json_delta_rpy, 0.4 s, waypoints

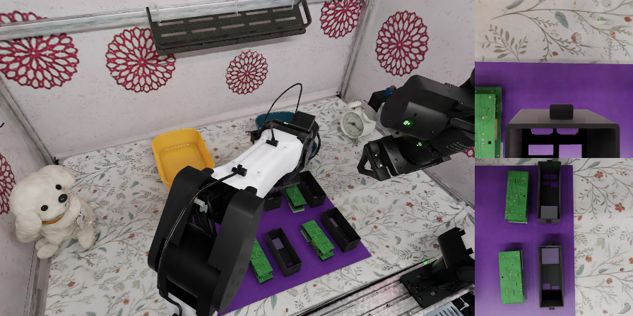R 173 -147 273, 50 -1 -87, -2 -100 -1, 68. L 312 19 128, 45 1 -89, -2 -100 -2, 41. Camera -80 239 651, 67 -25 -69, -36 -93 0

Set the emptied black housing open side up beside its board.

{"right": {"position": {"x": 0.0, "y": -0.1, "z": 0.1}}, "left": {"position": {"x": 12.7, "y": -2.3, "z": -40.2}, "rotation": {"roll": -1.7, "pitch": -1.1, "yaw": 0.0}, "grip": 0.00}}
